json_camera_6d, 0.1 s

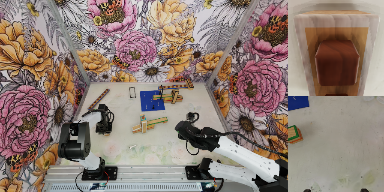R 243 200 741, 6 0 100, 99 11 -6, 54. L -262 260 888, 0 65 76, 99 -8 7, 31. Camera 866, 1 -64 -77
{"right": {"position": [0.243, 0.200, 0.741], "rotation": [0.107, -0.994, -0.010, 0.993, 0.107, -0.057], "gripper": 0.054}, "left": {"position": [-0.262, 0.260, 0.888], "rotation": [-0.102, -0.753, 0.650, 0.995, -0.079, 0.066], "gripper": 0.031}}

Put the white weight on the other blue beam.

{"right": {"position": [0.243, 0.200, 0.741], "rotation": [0.107, -0.994, -0.010, 0.993, 0.107, -0.057], "gripper": 0.054}, "left": {"position": [-0.264, 0.249, 0.876], "rotation": [-0.108, -0.750, 0.652, 0.994, -0.080, 0.073], "gripper": 0.000}}
